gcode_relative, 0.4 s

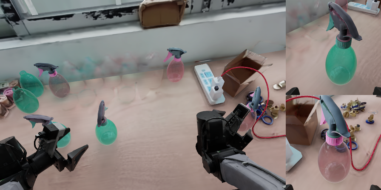R 279 -347 126, 49 -81 -32, -85 -52 0, 91. L 310 184 135, 61 -72 -32, -76 -65 -1, 91. Camera 5 -9 713, 61 -7 -79, -16 -99 -4

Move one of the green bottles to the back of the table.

T1 G91 G1 X0.0 Y0.0 Z0.0 A0.0 B0.0 C0.0 S91.9
T2 G91 G1 X-0.2 Y-0.1 Z-0.5 A0.0 B0.4 C-0.1 S92.0
